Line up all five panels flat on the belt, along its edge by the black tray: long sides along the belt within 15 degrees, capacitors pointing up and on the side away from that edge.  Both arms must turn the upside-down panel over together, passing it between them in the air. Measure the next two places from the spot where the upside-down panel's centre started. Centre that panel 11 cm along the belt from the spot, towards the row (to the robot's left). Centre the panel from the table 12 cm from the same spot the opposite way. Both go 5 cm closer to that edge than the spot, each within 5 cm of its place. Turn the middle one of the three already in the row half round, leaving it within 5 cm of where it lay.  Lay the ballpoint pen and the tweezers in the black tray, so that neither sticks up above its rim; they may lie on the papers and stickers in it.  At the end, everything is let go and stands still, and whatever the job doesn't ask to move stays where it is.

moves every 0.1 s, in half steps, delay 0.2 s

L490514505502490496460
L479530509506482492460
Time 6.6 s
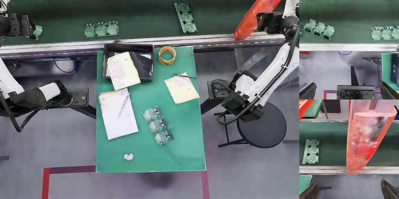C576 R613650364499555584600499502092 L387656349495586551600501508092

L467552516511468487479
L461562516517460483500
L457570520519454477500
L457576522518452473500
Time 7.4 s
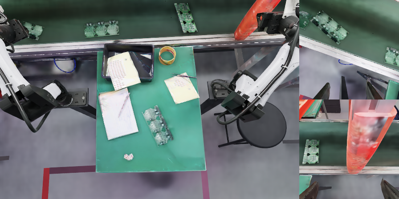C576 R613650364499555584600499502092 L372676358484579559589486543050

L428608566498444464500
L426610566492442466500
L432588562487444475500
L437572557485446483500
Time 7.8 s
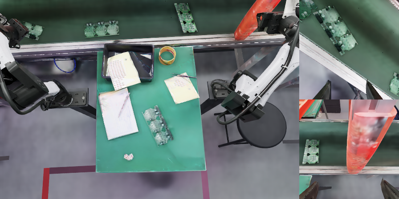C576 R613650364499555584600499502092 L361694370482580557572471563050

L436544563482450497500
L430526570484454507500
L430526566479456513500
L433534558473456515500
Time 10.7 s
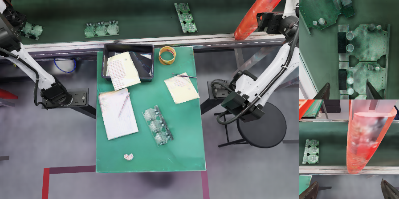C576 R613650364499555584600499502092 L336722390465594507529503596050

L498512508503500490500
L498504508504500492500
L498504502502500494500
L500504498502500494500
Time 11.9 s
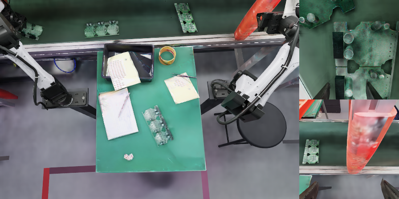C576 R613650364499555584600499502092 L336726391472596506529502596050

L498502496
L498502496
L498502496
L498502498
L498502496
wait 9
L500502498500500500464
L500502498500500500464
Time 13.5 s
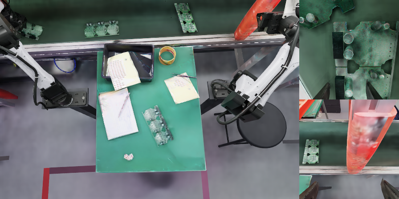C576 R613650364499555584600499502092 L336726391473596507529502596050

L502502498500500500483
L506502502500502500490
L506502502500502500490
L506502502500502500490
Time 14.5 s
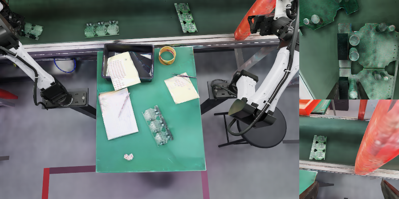C576 R605654365488557582599500514092 L335726390473596506529502596024

R445566525483496509500 L544478506504586500490
R440570533482498507500 L544478506504600498490
R433582550480502503500 L540478494504608496490
R426594562476506499500 L535478490506612494490
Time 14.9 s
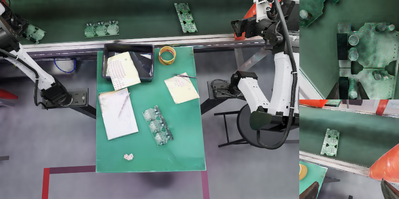C576 R592664369475561575596505528092 L339725387474596510552505585024

R426600570476512495500 L529478482508614492490
R430598574478518491500 L527476477508614494490
R430594576483520489500 L525476475510616495490
R430592578483520487500 L521474475512616495490
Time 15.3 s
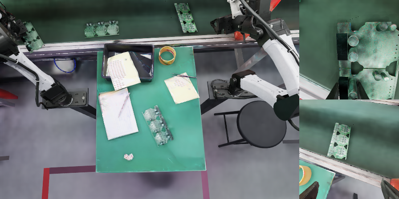C576 R576678380470569566594508534092 L339725380483597518586505551024

R438576573485520487500 L519474481514616495490
R442552575491518489500 L521474489516616495490
R443522583496514494500 L520474509516616495490
R443514585496512496500 L511474525516614495490
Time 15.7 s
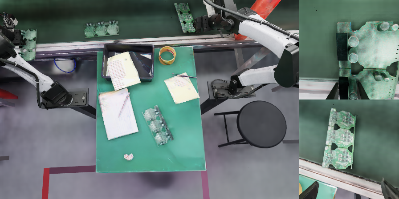C576 R563698391480580556596504529092 L338725371498598522600502503024

R443520589492510494500 L503476562520614497490
R443528591489506489500 L503476582522612497490
R454524576490504491500 L510476609524608497490
R463516562496504494500 L517476627524606497490
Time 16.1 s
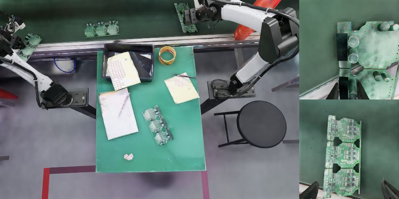C576 R554705404487586550597500525092 L338725369515598516588495452024

R476500539 L528478640522598497490
R485490525 L532480640522590497490
R491486514 L529480626520574495490
R491486514 L528480614520564495490
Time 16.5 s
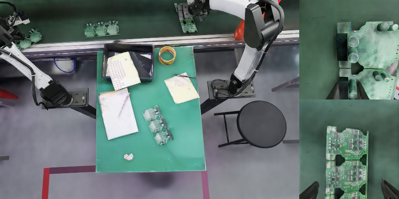C576 R549710412490589545597498524092 L336725383524597507554493416024

R491488512 L527482594518550497490
R491488512 L528482580518540497490
R493492510 L527484560516526497490
R498496506 L526484545514516497490
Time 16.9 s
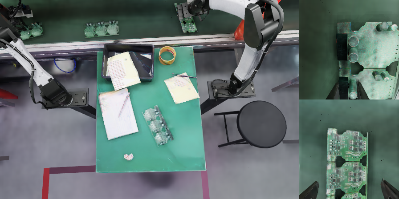C576 R549710413490588546597498524092 L337725396527596502526494404024

L524484533514510495490
L526484529512508495490
L528488530512506495490
L528492530510506495490
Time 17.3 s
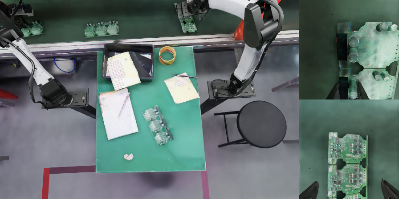C576 R548709414491588547597498523092 L337725399527596501520496402024

L531498526510504495490
L531500528510504495490
L531498526508504492490
L531498526508504492490
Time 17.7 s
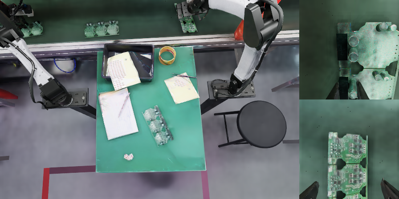C576 R548709414491588547597497523092 L337725399527596502519496402024

L531498528508504492490
L531498528508504492490
L531498528508504492490
L531498528508504492490
L529498526508504492490
L529498526508506492490
L525498519506504492490
L510498507504502496490
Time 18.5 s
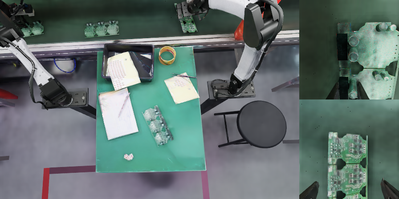C576 R548709414491588547597497523092 L338725401527596503519498402024

hold
hold
hold
R498506498492500498500 L498498500502498498526
R494512494486500495500 L498498500502498498526
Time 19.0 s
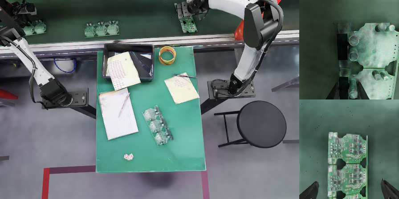C576 R548709414491588547597497523092 L340725402529596504517499401024

R492514494484500497500 L496496494500498500516
R488512493484500499500 L491498489
R492508494490502501500 L489496489496498506500
R494506494494502504500 L490496491496500506500
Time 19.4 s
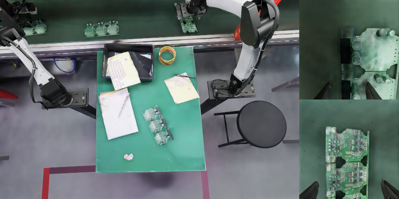C576 R548711413495591541597495523092 L342726404532595506517501401049

R500512494 L492470494504500502500
R506520494494500502500 L490444495512500499500
R510530495494500502500 L492428498516502497500
R514540493490500499500 L492412502522500495500
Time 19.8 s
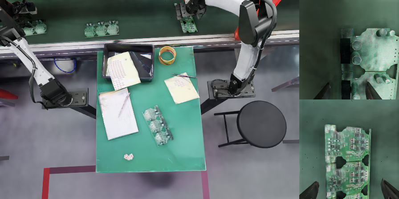C576 R548712413495592539597495523092 L342726403532595506517501401049

R517546489490500499500 L489420509522500499500
R517548489488500499500 L491434514520500501500
R517546489488500497500 L493450512516500503500
R515546489488500497500 L493458510512500503500
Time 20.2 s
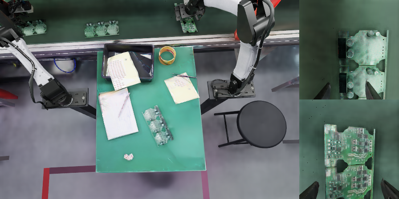C576 R547715413495592538597496523092 L342720402535593509516504401049

R510534499492498500500 L494458508512498503500
R510524505494498500500 L492460508512498505500
R510516505 L492466508510498505500
R508508504 L494478504506500502500
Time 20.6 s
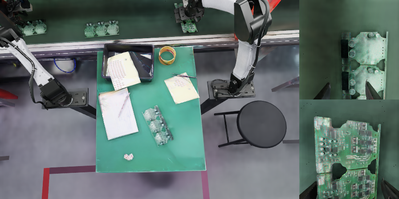C576 R548720413496593535597496523092 L342718403536593512516506402049

R508506504 L498492504
R508508504
R508508504 L500506498
R506506502 L500506498
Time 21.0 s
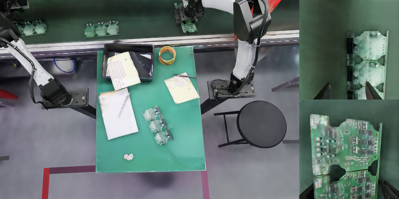C576 R548721414495594535597496523092 L341714404534593516517511402049

R506506500 L500506498
R506506500 L500506498
R506506500 L500508498
R506506500 L500508498
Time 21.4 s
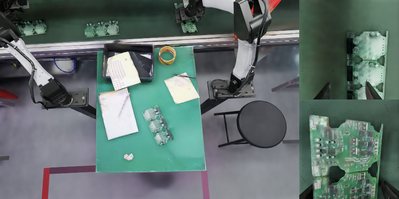C576 R548721414494594534597498524092 L341713404534593516517511402049

R504506498 L500508498
R504506498 L500508498
R504506498 L500508498
R504506498 L500506500
R504506498 L500506500
R504506498 L500506500
R504504498 L500508500
R504506498 L500508500
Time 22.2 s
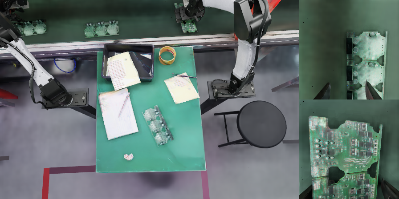C576 R548721414494594534597498524092 L341713404534593516517511402049

R504504498 L500508500
R504504498 L500506500
R504504498 L500504500
R504504498
R504504498
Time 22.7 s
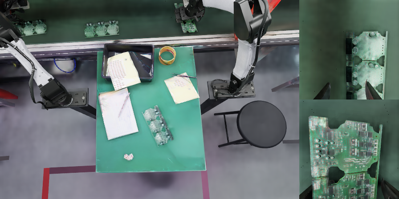C576 R548721414494594534597498524092 L341714404534593515517510402049

R504504498
R504504498498502498479
R504504498498502498479
R504504498498502498489
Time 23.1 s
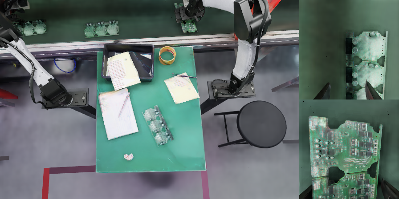C576 R548721414494594534597498524087 L341715404534593515517510402049

R504504498498502498490
R504504498498502498490
R504480496502502500490 L519492513506500492509
R502456496506502500490 L539486526511500485509
R492438492507502510490 L577476552518500471505
R483420489511500521490 L606468574524500459500
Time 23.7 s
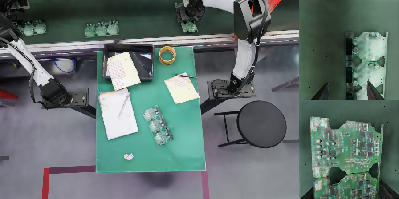C576 R548721414494594534597498524082 L341714404536592516517510402055

R457410478510500543490 L639464598531504452500
R436406466507498560490 L660466607533506444500
R413402449500494580490 L668480607533512450500
R399402434493490590490 L671492600530514456500
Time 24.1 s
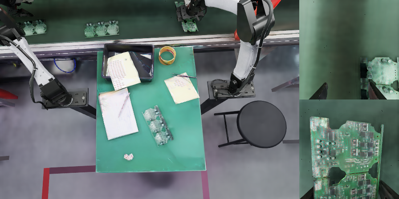C576 R547717413488593536597504524082 L355710415550583526514522404057

R392398424485486597490 L676510584526520465500
R388392416481480599490 L678510570524524473500
R389390410475474599490 L679500556527528479500
R391386402471468597490 L680494546529530482500
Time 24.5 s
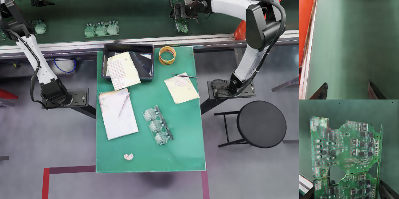C576 R535708408451580535587542526082 L380714434565567535503545411057

R401388400469464586490 L683486526529532480500
R413392399468462576490 L684476514529532478500
R431408406473464559490 L687462492528536471500
R448428417476468543490 L685450478526538469500
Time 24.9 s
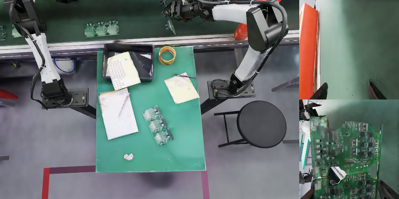C576 R521698402418552525557577528082 L407720445575556535486565425057

R472452434481474525490 L683438456526540467500
R483464449487480515490 L679430442526542467500
R488472459491484510490 L671420419524544469500
R490474463496488508490 L663416407522544471500
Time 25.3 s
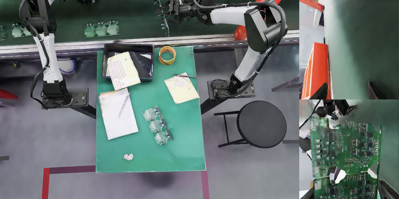C576 R514691395408536512538589525081 L436718445587540528478583448057

R490476467498488508490 L652410392520544473500
R490476467500488508490 L643408384518544473500
R492476471502490506490 L631406373516546473500
R495476482502494504490 L622406366511548475500
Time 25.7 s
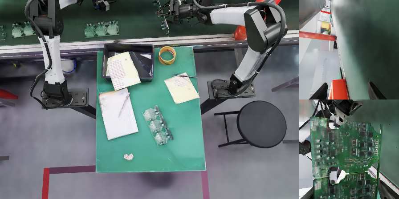C576 R514691394407535509536590523081 L463709434596525512479595476057

R499476490504498504490 L616408360511550477500
R500480496 L612410358515552477500
R500490498 L598420365513548479500
L583432376511544483500
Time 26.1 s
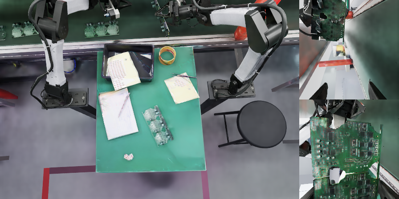C576 R513689391406533506534591524081 L484696416599512490488599501057

L555450403501532490500
L538458424494524494500
L519468451488514499500
L510474466482508503500
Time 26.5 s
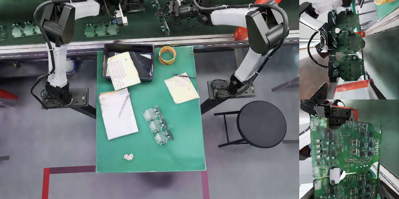C576 R513688391406533506533591524081 L498688401595504470502598520057

L505478474482504505500
L505478476484504505500
L503480476484504505500
L505478476486504503500
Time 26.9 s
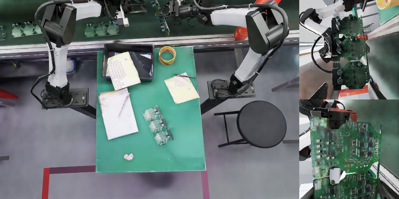C576 R513688391406533506533591524081 L499687398594503467504598520057

L505478480488502503500
L505488488488502503500
L500498494490500503500
L500506500492500504500
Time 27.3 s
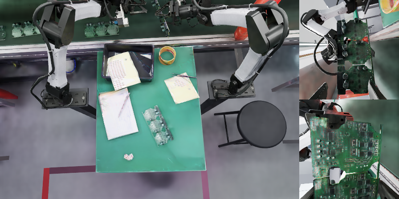C576 R513688391406533506533591524081 L500684396594503466504598518057

L500504500
hold
hold
hold
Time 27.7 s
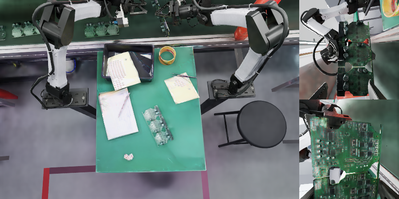C576 R513688391406533506533591524081 L500684395594503466502599513057

L516500503500498496500
L534502506500496494500
L543512510492496500500
L549530519484496505500
L548530533490492503500
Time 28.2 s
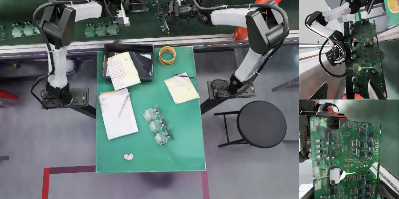C576 R513688391406533506533591524081 L502680394593500464507598519057

L548526537492492504500
L546524537494492504500
L542522534496492502500
L529518528498492502500
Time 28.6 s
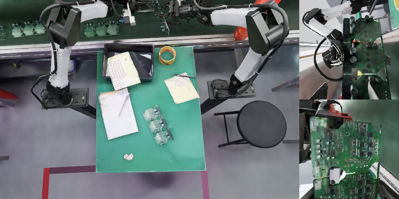C576 R513688391406533506533591524081 L509681395593500463506599514057

L519516525496492502500
L513512523498492502500
L511510521498492502500
L511512521500492500500
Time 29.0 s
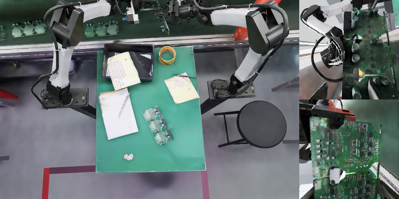C576 R513688391406533506533591524081 L512680396593500463505599513057

L511512521502492500500
L511512521502492500460
L509512521502492500460
L509510519504494498477
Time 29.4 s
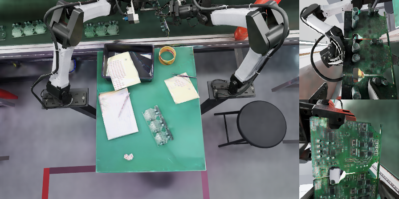C576 R513688391406533507533591524082 L512680396593500464504599512047

R500504498 L509508519504494498490
R500504498 L507510516502494498490
R498504496 L505508512502494500490
R498502494 L505508512500494500490
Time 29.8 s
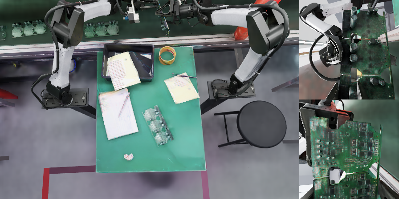C576 R513688392406533508533591525082 L512680397593500464504599512025

R498502494 L505506510502494500490
R496502492 L503506510500494500490
R496502492 L504506508500494500490
R496502492 L504506508500494500490
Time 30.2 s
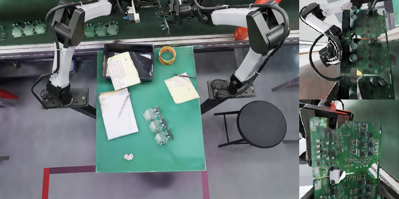C576 R513688392406533508534591525082 L513680397593500464505599513025

R496502492 L504506508
R496500492 L504506508
R496500492 L504506508
R496500492498496500514 L504506508
R496500492498496500511 L504506508
R496498492500496502508 L502504506
R498496500 L496500498
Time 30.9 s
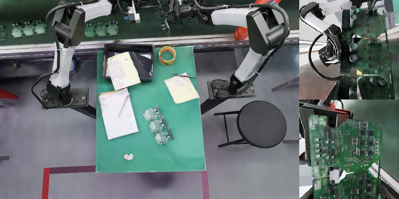C576 R513689391406534508534591524087 L513681398594500466504599513025

R498496500 L494500498
R498496500 L494500496
R524492503 L494500496
R548486507 L494502496
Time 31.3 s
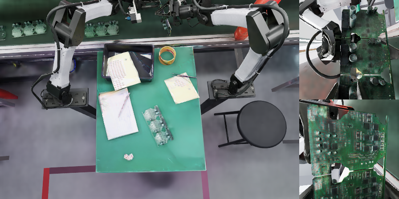C576 R513689391406534507534591524092 L514681399594500467504599514025

R590476505500498502500 L496502496
R622466507 L496502494
R623458477502502506460 L496510494486502507490
R607460442500500508460 L496518496473498515490
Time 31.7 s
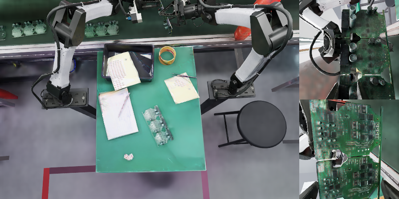C576 R520687390406533503533592520092 L514681399595500469505599514025

R582476398494500500479 L498530502455488526490
R563486381492502492500 L500532506442482531490
R531510374500506472500 L499524510440474535490
R505532376504508456500 L499512512440470535490
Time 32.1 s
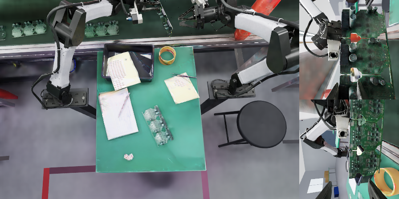C576 R536680376405530499530594516051 L514688401596506473493600496025

R486556395509508444500 L499500512442468533490
R484570421510514436500 L501486510444466533490
R487578443512518435500 L506478508446466531490
R486572455516520435500 L511468511450464529490
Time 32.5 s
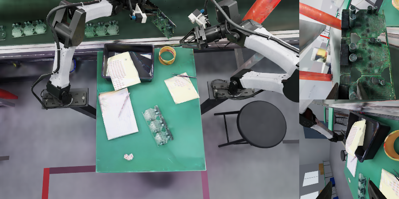C576 R534680348412545488543588519051 L511704403596524485472585456025

R486556467523520439500 L513464513452462529490
R481544473529520444500 L511470513450458529490
R479546473535522444500 L511480515450456529490
R478546471539524446500 L509496513448454531490
